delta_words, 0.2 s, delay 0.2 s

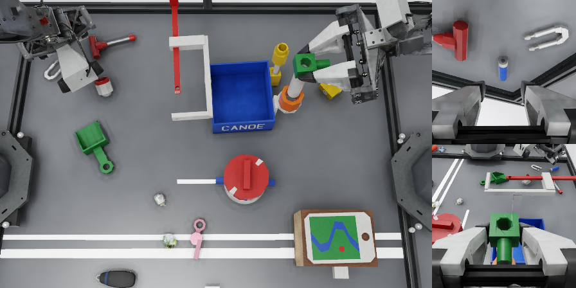R 140 591 311, -93 37 -7, -7 0 100, 32. L -346 759 468, -24 88 41, -86 1 -51, 42. Camera 821, -1 96 29, 100 1 0

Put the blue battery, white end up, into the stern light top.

R down 9 tipaway 0 close 32 L right 0 tipaway 0 close 1
